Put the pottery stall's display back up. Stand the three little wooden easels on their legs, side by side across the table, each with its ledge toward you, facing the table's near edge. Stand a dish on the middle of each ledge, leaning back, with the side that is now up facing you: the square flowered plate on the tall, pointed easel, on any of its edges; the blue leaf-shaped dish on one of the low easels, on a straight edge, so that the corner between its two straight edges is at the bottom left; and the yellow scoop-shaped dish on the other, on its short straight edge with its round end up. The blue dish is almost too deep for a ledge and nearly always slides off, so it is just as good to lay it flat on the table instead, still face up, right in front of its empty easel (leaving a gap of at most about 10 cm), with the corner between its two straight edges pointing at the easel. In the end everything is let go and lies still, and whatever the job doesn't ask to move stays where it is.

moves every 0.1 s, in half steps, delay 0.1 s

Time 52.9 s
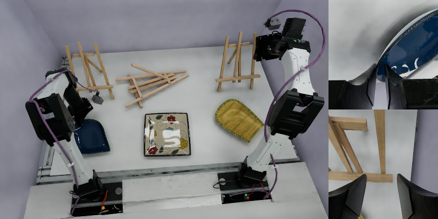C562 R604672411493567574598492516049 L393715341519594472564467430013

L497490486516420501490
L497490490516422501490
L496492494516424503490
L494492496516424503490
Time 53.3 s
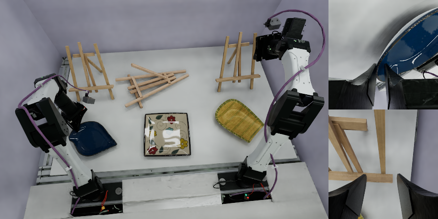C562 R604672411493567574598492516049 L392715334526594478583467455012

L492494497516426505490
L490494497515426507490
L490494501517428507490
L488496503517428509490
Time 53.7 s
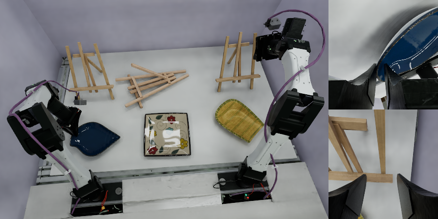C562 R604672411493567574598492516049 L392714328531594486592467481012

L488496505517428509490
L485498507515428511490
L483498509515428511490
L481498509513426513490
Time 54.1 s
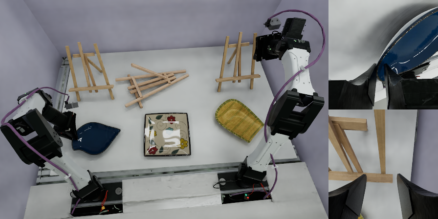C562 R604672411493567574598492516049 L393714324533594495594467508012

L481498509513426513490
L481498509511426515490
L483498511511424515490
L481498513509424515490
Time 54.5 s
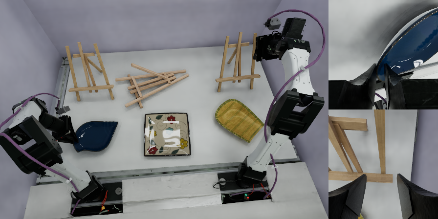C562 R604672411493567574598492516049 L394714321532595504588469535012

L483498515509422513490
L483500515509422513490
L485500515507422513490
L487500515507420513490
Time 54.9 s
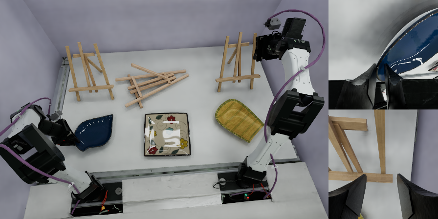C562 R604672411493567574598492516049 L396714319528595514574470560012

L484500519505418512490
L484504521505418512490
L480510521503420512490
L478516520503424512490
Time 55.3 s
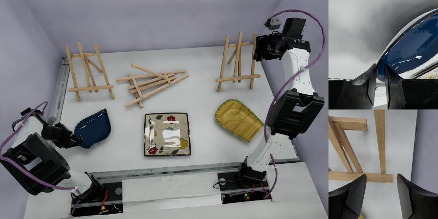C562 R604672411493567574598492516049 L399714320521595521552470580013

L473518518501434512490
L469518516501446512490
L465512513499460512490
L465510509499470514490
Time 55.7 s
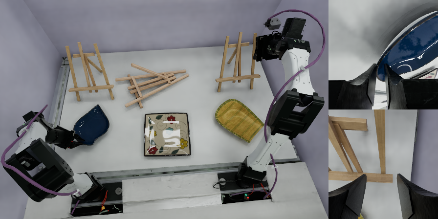C562 R604672411493567574598492516049 L400716321517595526534470589013

L468506503499476514490
L470506500497480512490
L472506498497484512490
L472506498497484512490
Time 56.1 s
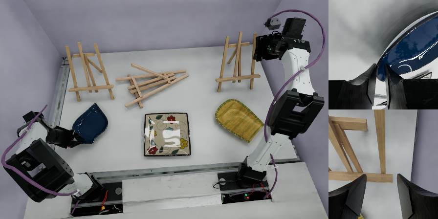C562 R604672411493567574598492516049 L399716322515595527531469590013

L472506498497486512490
L472506498497486512490
L472506498497486512490
L472506498497486512490
L472506496497486512490
L474506496497486512490
L480506494495490510490
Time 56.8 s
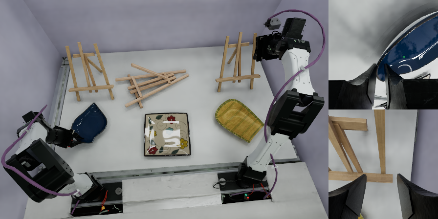C562 R604672411493567574598492516049 L398716323513595528529469591013

L485504493495492508490
L485504493495494508490
L485504493495494508490
L485504493495494508490
L485506493495494508490
L485506493495494508490
L485504493495494508490
L485504493495494508490
L485506493495494508490
L485506493495494508490
L485506493495494508490
L485504493495494508490
L485504493495496508490
L487504493495496508490
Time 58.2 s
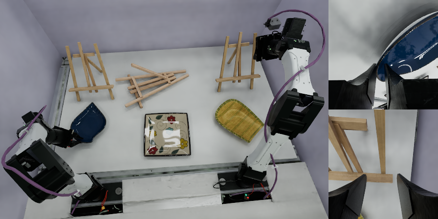C562 R604672411493567574598492516049 L397716323512595528528469591013

L487504493495496508490
L487506493495496508490
L487506493495496508490
L489506493495496508490
L489504493496496506490
L489504493496496506524
L489504493496498506524
L489504493496498506522
hold
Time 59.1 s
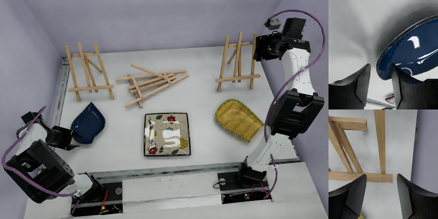C562 R604672411493567574598492516049 L394717321506597524526475593036

L510498505504504494500
L513496507507504492500
L515496507507504492500
R484498497504496500500 L515490507507504492500
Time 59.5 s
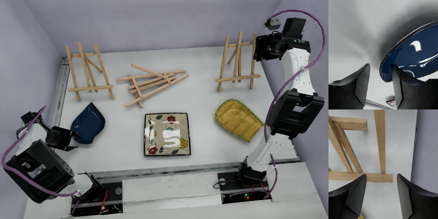C562 R604672411493567574598492516049 L393717321504597523526476594036

R471496492506490500500 L516484505507506492500
R433496481514480501500 L514466501507506492500
R402476472524470500500 L514452497507506490500
R360460469538458501500 L512436495509506493500
R339446475548450500500 L510428497509506493500
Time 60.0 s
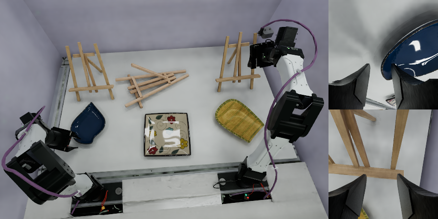C562 R593680405485568572597495524049 L393714320504597523524477594036

R333458483554444504500 L512436497509510493500
R332476489554442506500 L516448497507510490500
R331488501556440508500 L520466498505512490500
R329492507555438510500 L522474502505512490500
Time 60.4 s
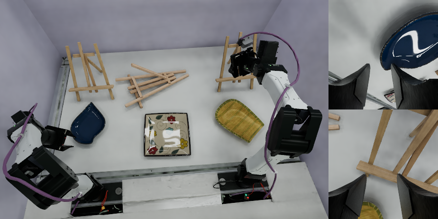C562 R568682399464554576587492548049 L392709318504597523523477594036

R324482516559436515500 L520478506507512492500
R324474520561436517500 L515478509509512493500
R323474528561436521500 L513478511510510495500
R323490528557434520500 L513478511510510495500
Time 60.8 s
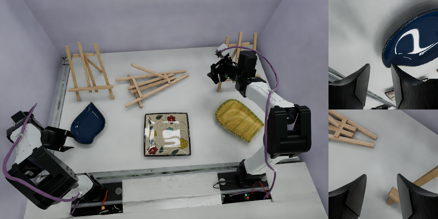C562 R543684400438534571570485569049 L393709318505597522523477595036

R324500524554436522500 L513478511510510495500
R326498519556436522500 L513478511510510495500
R327490513560436525500 L513478511508510495500
R329480509564438527500 L513478511508510495500
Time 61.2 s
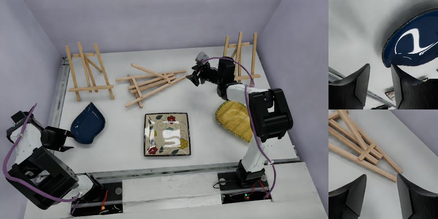C562 R517694403417517552548477584049 L393708318504597522523477595036

R344476496564442527500 L513478511508510495500
R357484481560446527500 L513478511511510493500
R392484472548456522500 L513478513511510493500
R420484472541466519500 L513480511510510495500
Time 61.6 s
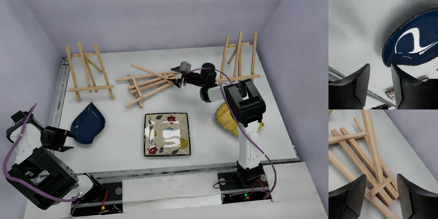C562 R495698402405497530528461587049 L393708318505597522524477594036

R454474478529478512500 L513484511508508495500
R475468490519488510500 L513484511508508495500
R486472497511494507500 L513484511509508493500
R490478499508496505500 L513484511509508493500
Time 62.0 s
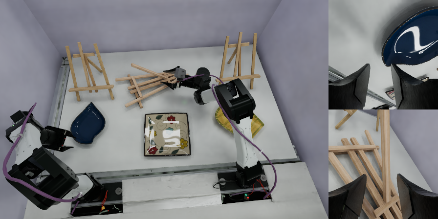C562 R490697400403491521523453585049 L393708318505597522524477594036

R490486501 L513484511509508493500
R490490501 L513486511508508495500
R492490501 L513486511508508495500
R492492501 L511488511508506495500
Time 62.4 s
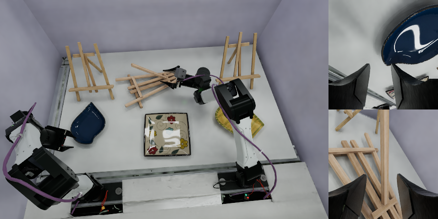C562 R490696399403490520523451584049 L393707318505597523525477594036

R492492501 L511488511508506495500
R492492503 L511488511508506495500
R492494503 L509488509506506494500
R492494501 L509490509506504496500
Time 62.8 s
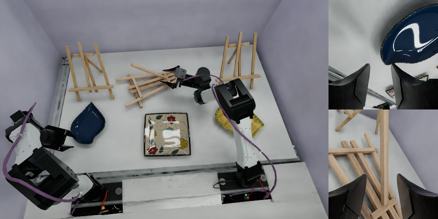C562 R490695400403489520523451584049 L393707318506597523525476594036

R492496501 L509490509506504496500
R494498500 L509490509506504496500
R494498500 L509490509506504496500
R494498500 L509490509506504496500
R494498500 L509490509506504496500
R494500500 L509490509506504496500
R494498502 L508492507506504496500
R494500502 L506494506504504496500
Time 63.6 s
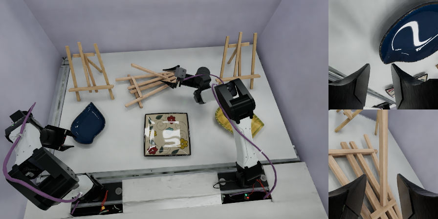C562 R490695400403489520523451584049 L394706318507597525526474593036

R494500502 L504496504
R496502500
R496504500
R496504500
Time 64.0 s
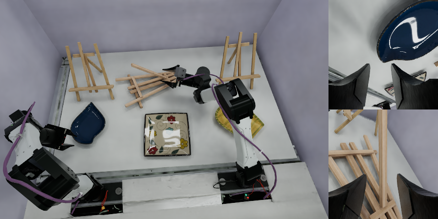C562 R490694400403489520523451584049 L394706319508596526526473593036

R496504500
R496504500
R496504500
R496504500
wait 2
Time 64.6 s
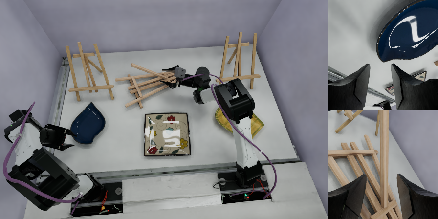C562 R489695400403489519522451585049 L394705319508596526527472592036

hold
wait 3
R494498504
R488498505
R469498512498502500500
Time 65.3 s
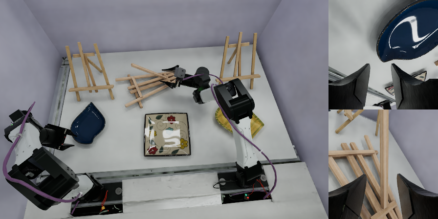C562 R489694400403488519522451584049 L394706319508596526527473592036

R455504515
R442508520492504497500
R440512523492506495500
R446514524492508495500
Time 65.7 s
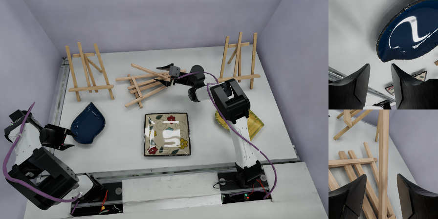C562 R480692401402487516521450584049 L394706319508596526527473592036

R454514526492508493500
R462516523492508493500
R468516524494508494500
R479516518494508496500
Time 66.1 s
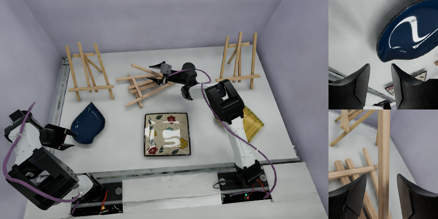C562 R472692403402488517521452585049 L394706319508596526527473592036

R485516515496508496500
R495516512496508496500
R499512512498506496500
R501510512498506496460
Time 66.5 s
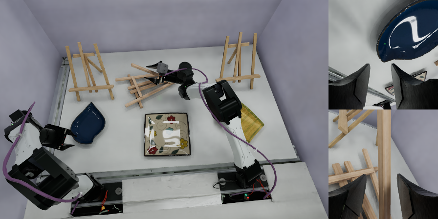C562 R470693403402489518521453586049 L394706319508596526527473592036

R503508510500506496460
R503508510500506496460
R504512506498504496484
R504512506498504496484
